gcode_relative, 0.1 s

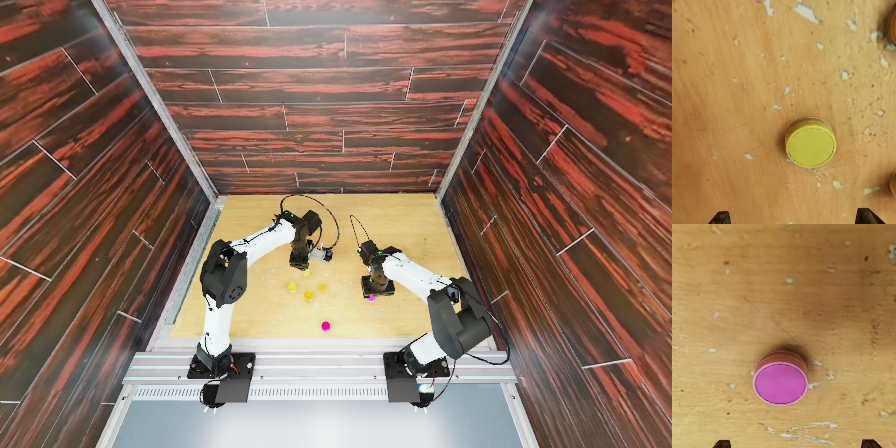R 216 -194 60, -1 0 -100, 11 -99 0, 56. L 341 68 70, 2 -2 -100, -99 15 -3, 57. Camera -112 -56 884, 62 0 -79, 0 -100 0

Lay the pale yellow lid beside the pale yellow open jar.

T1 G91 G1 X0.0 Y0.0 Z0.0 A0.0 B0.0 C0.0 S55.8
T2 G91 G1 X0.0 Y0.0 Z0.0 A0.0 B0.0 C0.0 S56.2
